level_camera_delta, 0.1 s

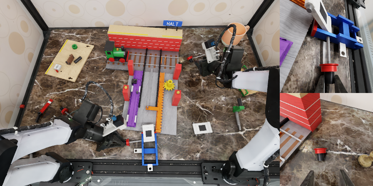R 269 649 476, -30 60 75, 92 -2 39, 41. L -92 682 112, 78 59 -21, 10 -45 -89, 16. Camera 702, -2 90 44, 100 3 0

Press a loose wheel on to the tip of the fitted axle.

R492506491498493504499 L500500500500500500498
